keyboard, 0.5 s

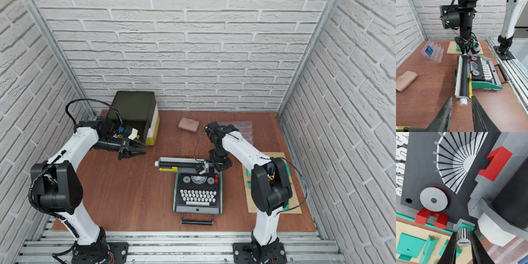R 103 803 441, 1 100 0, -42 1 91, 19. L -213 680 456, 94 34 2, 2 0 -100, 31. Camera 905, 1 78 63, 100 -1 0

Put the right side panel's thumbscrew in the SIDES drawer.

R> d1 e2 z12 L> x1
